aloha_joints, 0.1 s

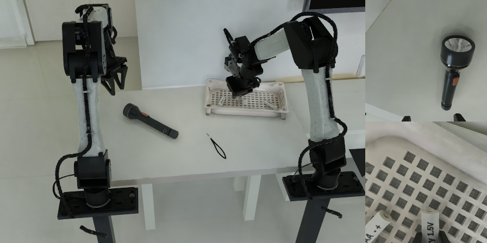R joints 21 117 75 -24 2 2, 434 -149 28, 40 12 -91, 32 -95 2, 13. L joints -3 116 104 -87 11 -50, 349 260 140, -15 -19 -97, 75 -66 1, 37. Camera -741 151 876, 77 -7 -63, -9 -100 0
[-0.051, 2.022, 1.817, -1.516, 0.197, -0.879, 0.39, 0.370, 2.038, 1.316, -0.421, 0.032, 0.027, 0.14]

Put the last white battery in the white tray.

[-0.051, 2.022, 1.817, -1.516, 0.197, -0.879, 0.39, 0.360, 2.051, 1.311, -0.347, 0.010, 0.007, 0.00]
